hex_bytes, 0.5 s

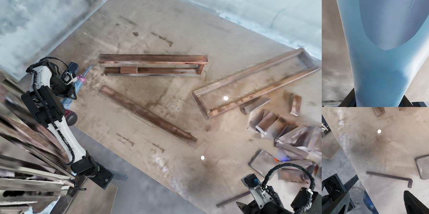R 300 693 -40, -22 92 33, 87 3 50, 78. L -504 912 457, 16 98 -9, 96 -17 -22, 44. Camera 955, 0 92 40, 100 0 0

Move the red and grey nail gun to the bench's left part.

8008008008008008002688187FA8B87FC8037EBFFF
